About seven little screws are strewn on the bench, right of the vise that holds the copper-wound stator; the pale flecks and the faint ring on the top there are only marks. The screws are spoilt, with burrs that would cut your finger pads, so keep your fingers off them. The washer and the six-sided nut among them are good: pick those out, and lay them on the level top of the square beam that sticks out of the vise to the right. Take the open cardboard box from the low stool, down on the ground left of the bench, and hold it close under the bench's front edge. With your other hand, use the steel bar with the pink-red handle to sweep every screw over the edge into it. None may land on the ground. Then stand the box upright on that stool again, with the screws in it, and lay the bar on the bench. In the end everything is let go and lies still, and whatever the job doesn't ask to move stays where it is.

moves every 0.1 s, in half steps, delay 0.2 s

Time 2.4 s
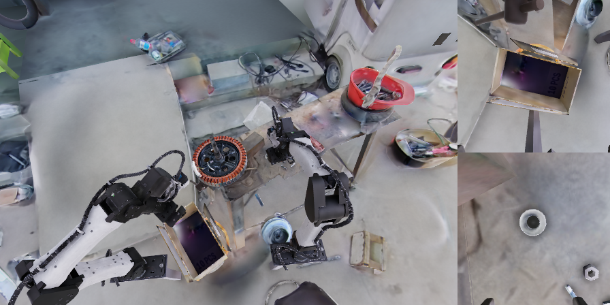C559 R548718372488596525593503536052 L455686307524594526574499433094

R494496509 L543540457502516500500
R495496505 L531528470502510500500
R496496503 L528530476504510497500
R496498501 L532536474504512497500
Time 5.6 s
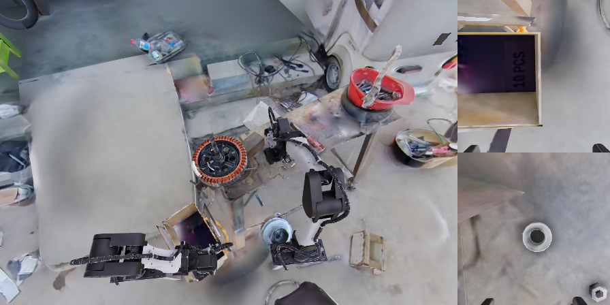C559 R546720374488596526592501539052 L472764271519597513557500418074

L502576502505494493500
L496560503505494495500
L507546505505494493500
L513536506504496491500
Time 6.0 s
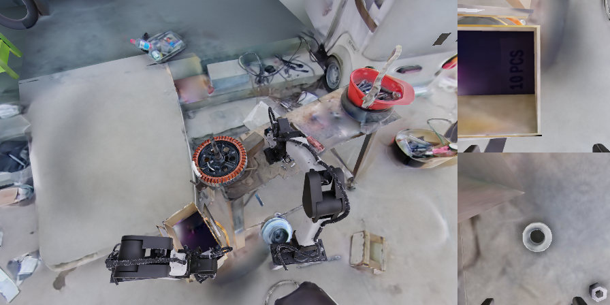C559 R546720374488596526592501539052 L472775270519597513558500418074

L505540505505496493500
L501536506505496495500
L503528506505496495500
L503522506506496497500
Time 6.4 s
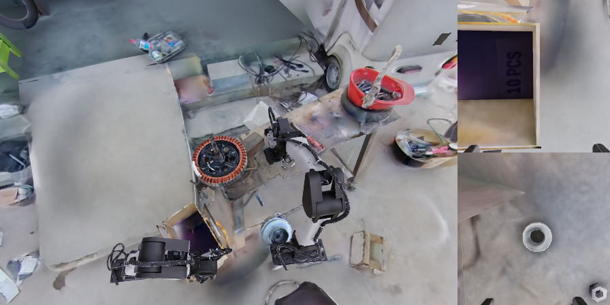C559 R546720374488596526592501539052 L472781269522597513558498418074

L501520506506496497500
L499520506504496499500
L499520506504496499500
L499520506504496499500
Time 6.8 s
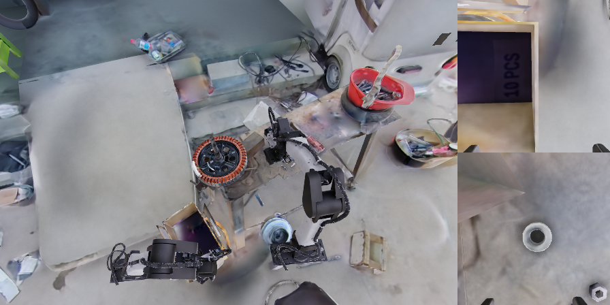C559 R546720374488596526592501539052 L473784269523596514558498418074

L501514506504496499500
L502508508504496499500
L503504507504496499500
L501504506504496501500
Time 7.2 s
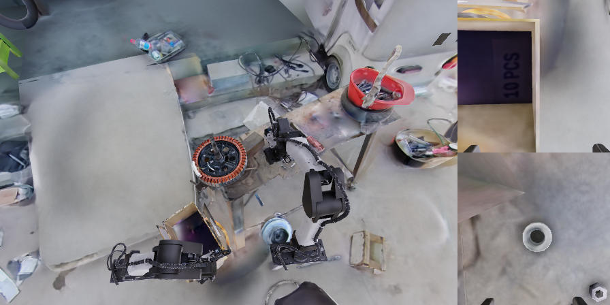C559 R546720374488596526592501539052 L472786269524596514558497418074

L497504507504496501500
L495506507504496501500
L493506505505496503500
L495504505
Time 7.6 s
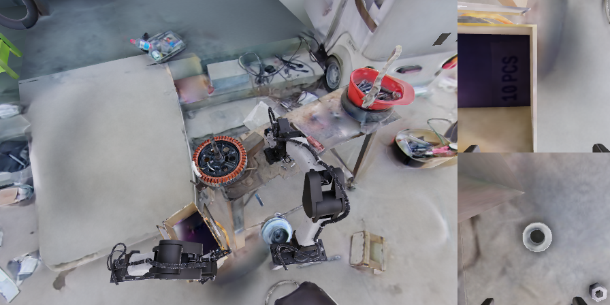C559 R546720374488596526592501539052 L473786269525596514558497419074

hold
hold
L494500501
L494500499
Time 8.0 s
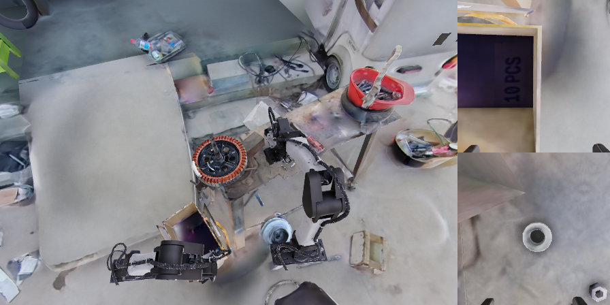C559 R546720374488596526592501539052 L473786270524596516559499419074

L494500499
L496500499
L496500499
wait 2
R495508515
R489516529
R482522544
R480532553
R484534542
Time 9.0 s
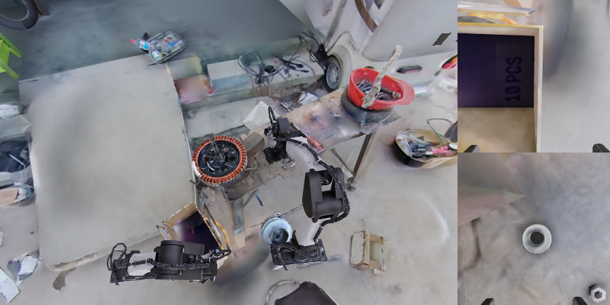C559 R545719376488595527592501539052 L473786270524596516559499419074

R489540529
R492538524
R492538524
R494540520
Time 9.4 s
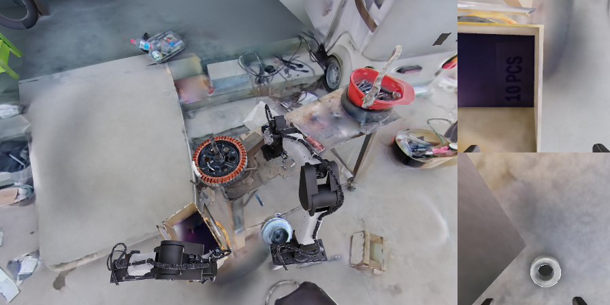C559 R544723380487596527592501540052 L473786270524596516559499419074

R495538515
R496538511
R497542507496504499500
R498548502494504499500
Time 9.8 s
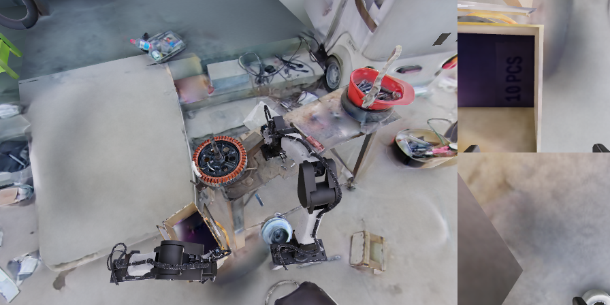C559 R543724382487595528592501540052 L473786270524596516559499419074

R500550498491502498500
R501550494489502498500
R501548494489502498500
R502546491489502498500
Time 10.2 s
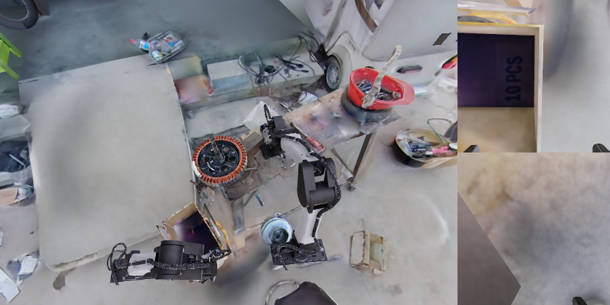C559 R543725384487594530592500540052 L473786270524596516559499419074

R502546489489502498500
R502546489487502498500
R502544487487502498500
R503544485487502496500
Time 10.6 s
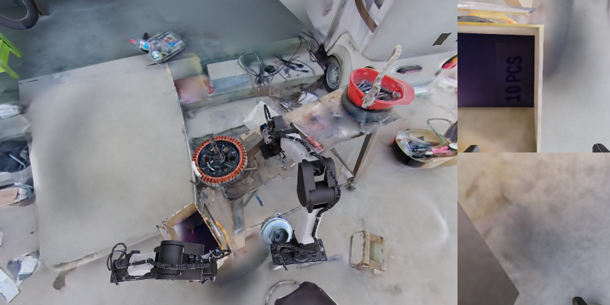C559 R543725384486594531592500540052 L473786270524596516559499419074

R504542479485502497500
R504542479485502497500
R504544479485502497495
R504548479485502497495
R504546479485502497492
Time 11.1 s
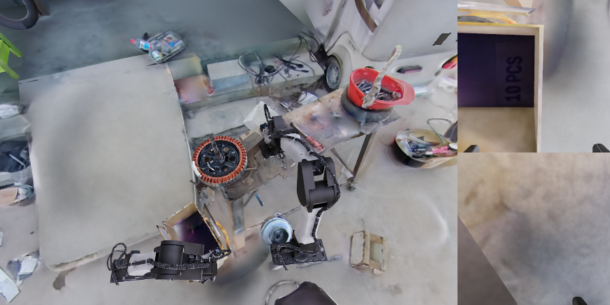C559 R542725385486594532592500539050 L473786270524596516559499419074

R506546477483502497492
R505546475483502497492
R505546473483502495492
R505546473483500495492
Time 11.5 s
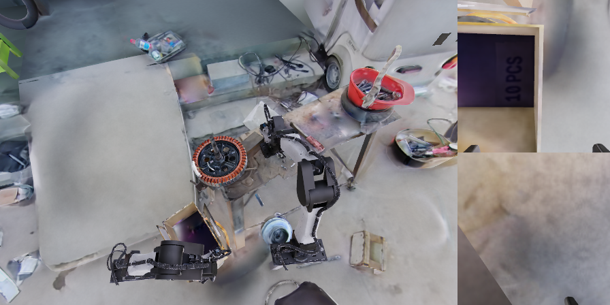C559 R542726386486593533592500539039 L473786270524596516559499419074

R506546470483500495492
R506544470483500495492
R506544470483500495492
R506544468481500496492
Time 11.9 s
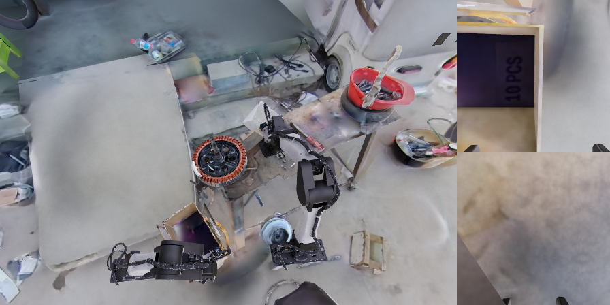C559 R542726387486593534592500539027 L473786270524596516559499419074

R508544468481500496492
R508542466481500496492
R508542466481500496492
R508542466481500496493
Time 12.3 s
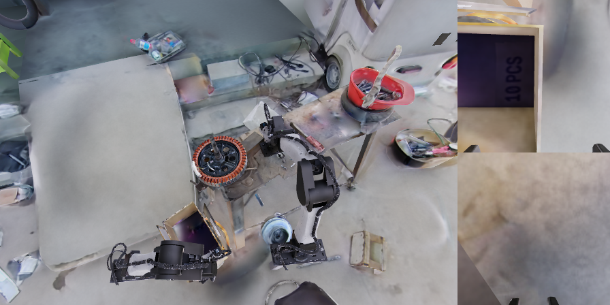C559 R542726387486593535592500539016 L473786270524596516559499419074

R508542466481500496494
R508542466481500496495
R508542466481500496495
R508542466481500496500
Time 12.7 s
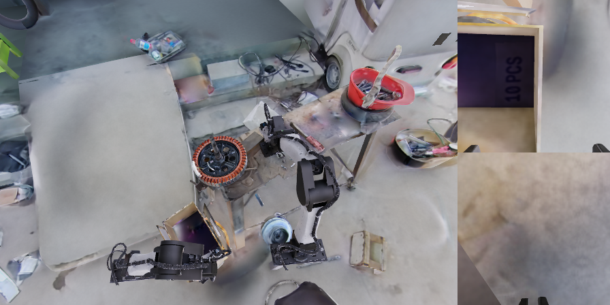C559 R542726387486593535592500539003 L473786270524596516559499419074

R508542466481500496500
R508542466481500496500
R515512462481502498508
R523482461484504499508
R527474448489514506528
